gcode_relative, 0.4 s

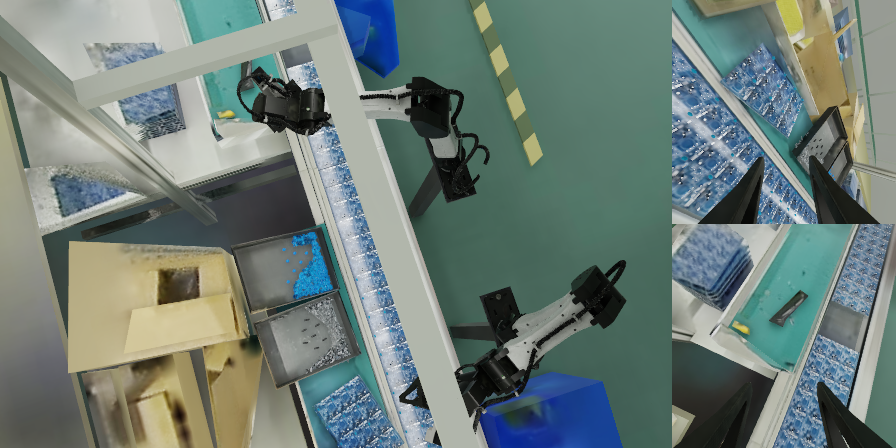R 385 -466 155, 20 -59 -78, -90 -42 9, 67. L 299 297 140, 79 1 -61, 56 -44 71, 46. Camera 414 100 1706, -5 -15 -99, -95 30 0

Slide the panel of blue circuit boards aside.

T1 G91 G1 X20.4 Y-34.7 Z-19.2 A-1.8 B-2.2 C-11.1 S66.1
T2 G91 G1 X4.8 Y5.9 Z-21.6 A-7.1 B-4.1 C8.6 S46.0
